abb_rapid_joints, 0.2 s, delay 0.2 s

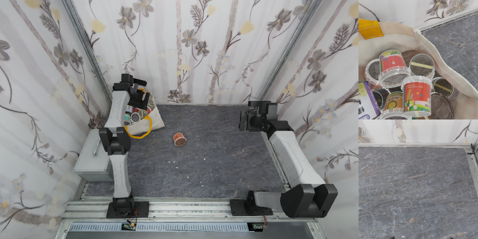R joints -1 73 71 -40 0 0, 341 -310 233, 74 -2 -67, -2 -100 1, 74. L joints 1 129 138 -66 16 19, 516 286 201, 53 -25 -81, -39 -92 3, 74. Camera -147 72 882, 64 -3 -77, -2 -100 2
T_ROB_R: MoveAbsJ [-0.8,72.8,70.8,-39.9,0.4,-0.3], vmax, fine, tool0;
T_ROB_R: g_MoveTo 74.0;
T_ROB_L: MoveAbsJ [1.4,129.2,138.2,-66.0,15.6,19.4], vmax, fine, tool0;
T_ROB_L: g_MoveTo 74.0;

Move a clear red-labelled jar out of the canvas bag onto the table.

T_ROB_L: MoveAbsJ [0.5,135.0,139.6,-64.3,12.5,19.6], vmax, fine, tool0;
